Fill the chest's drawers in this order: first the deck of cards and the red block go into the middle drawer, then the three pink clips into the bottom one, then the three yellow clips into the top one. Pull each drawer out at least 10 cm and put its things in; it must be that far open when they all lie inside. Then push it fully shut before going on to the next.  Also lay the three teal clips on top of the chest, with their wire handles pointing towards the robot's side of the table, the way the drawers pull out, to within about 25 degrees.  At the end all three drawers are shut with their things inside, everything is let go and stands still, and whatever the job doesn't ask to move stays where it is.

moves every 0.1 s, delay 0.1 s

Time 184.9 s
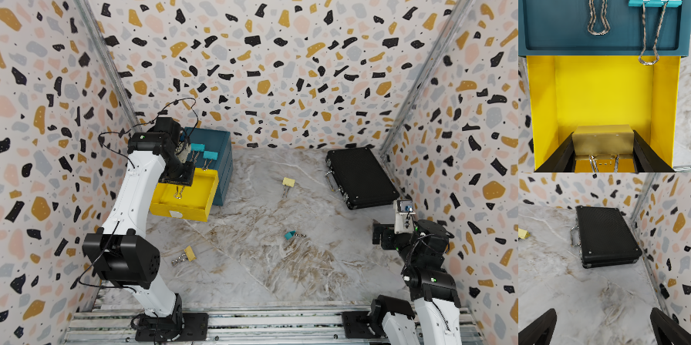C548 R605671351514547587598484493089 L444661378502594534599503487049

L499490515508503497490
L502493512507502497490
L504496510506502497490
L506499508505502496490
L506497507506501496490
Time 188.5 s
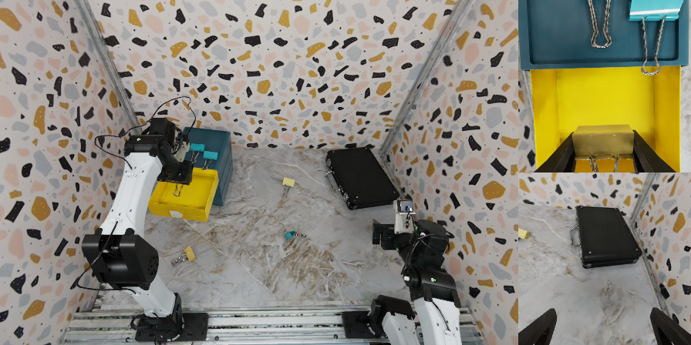C548 R605671351514547587598484493089 L444661381505591540599501484049

L501523508504502500490
L501534504
L500539501
L500537501500500499490
L500530502
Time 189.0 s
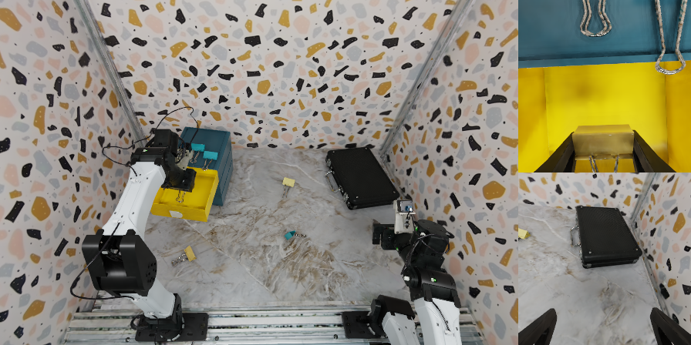C548 R605671351514547587598484493089 L444673381506591541598502483049

L500525502501500499490
L500520500
L500516499499500499490
L500511498499500499514
L500507498499500499513
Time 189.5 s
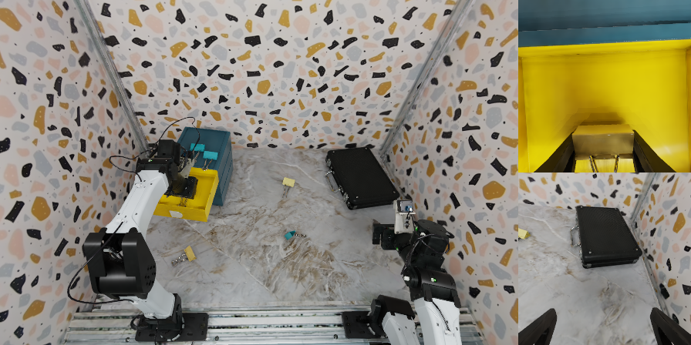C548 R605671351514547587598484493089 L444679382506591542599501483049

L500508497498500499512
L500508496
L500509495
L500509495
L500509495
L500509495
L500504486493500499500
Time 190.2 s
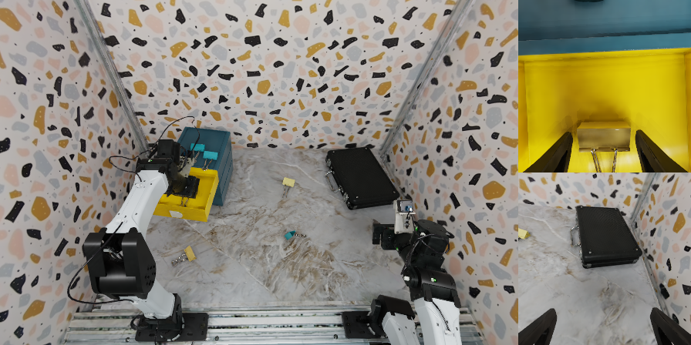C548 R605671351514547587598484493089 L444679382506590542599501483060

L500497478489500499500
L500474485493499500500
L500451495498498500500
L508446505504496500500
L517456507505495499500
